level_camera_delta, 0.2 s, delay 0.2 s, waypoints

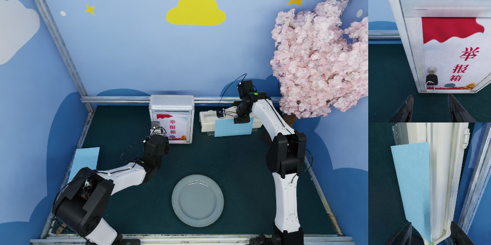R 269 756 679, -5 89 45, -8 -45 89, 50. L -103 739 540, -1 37 93, 100 0 1, 46. Camera 895, 1 76 64, 100 -1 0

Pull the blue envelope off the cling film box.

R499505497498500499499 L500500500500500499499
